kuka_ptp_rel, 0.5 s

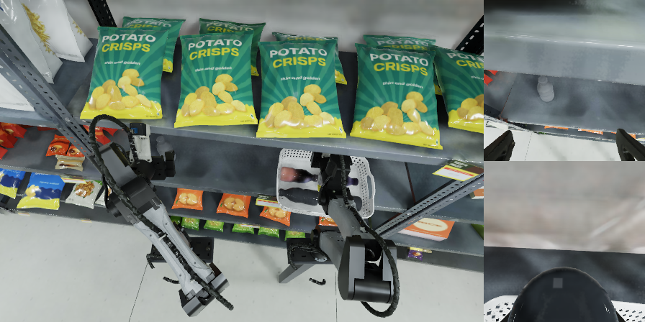R joints -4 55 15 26 1 -2, 328 -256 176, 97 -9 -24, -8 -100 4, 56. L joints 41 40 66 -68 34 25, 191 271 322, 84 -2 -55, -1 -100 2, 93. Camera -182 32 928, 50 0 -86, 1 -100 0

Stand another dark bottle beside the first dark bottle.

R: PTP_REL {A1 11.56, A2 5.34, A3 2.03, A4 2.62, A5 5.21, A6 0.05}
R: GRIP(38.8)
